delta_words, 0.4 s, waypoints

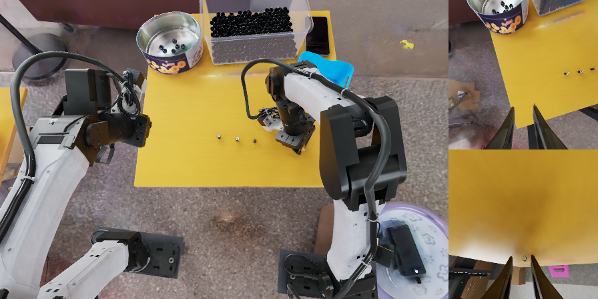R 182 697 249, 32 91 -26, 59 3 81, 25. L -213 562 264, 15 87 48, 96 0 -30, 26. Camera 713, -4 94 33, 100 4 0

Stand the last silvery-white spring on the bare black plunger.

R right 2 down 1 away 1 cw 1 tipright 1 open 1 L right 0 tipaway 0 close 1
